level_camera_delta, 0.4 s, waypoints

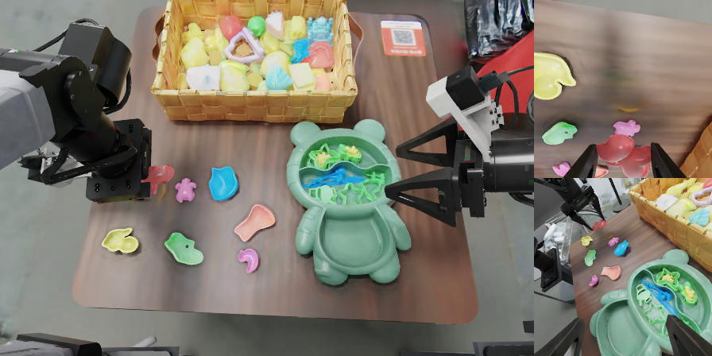R 165 418 198, -85 49 20, 40 36 84, 77. L -183 499 220, 7 99 8, -8 -7 99, 49. Camera 573, 0 91 41, 100 0 0

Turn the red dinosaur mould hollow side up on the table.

R486492504537479513508 L535465490532545478494
